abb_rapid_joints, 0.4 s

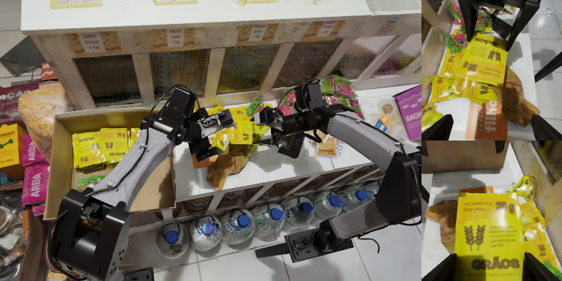R joints 3 94 63 -34 -46 -72, 353 -164 132, 25 74 -63, 97 -17 18, 75. L joints -33 105 83 -31 35 43, 336 -24 165, 9 -74 -67, -100 -6 -7, 91. Camera 19 134 815, 42 -19 -89, -21 -97 11
T_ROB_R: MoveAbsJ [3.3,93.9,63.2,-34.4,-45.5,-71.9], vmax, fine, tool0;
T_ROB_R: g_MoveTo 74.9;
T_ROB_L: MoveAbsJ [-33.4,104.6,83.2,-31.3,35.3,42.8], vmax, fine, tool0;
T_ROB_L: g_MoveTo 91.0;

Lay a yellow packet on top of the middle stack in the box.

T_ROB_R: MoveAbsJ [7.3,102.6,74.4,-50.4,-47.5,-81.8], vmax, fine, tool0;
T_ROB_R: g_MoveTo 70.4;
T_ROB_L: g_MoveTo 91.9;
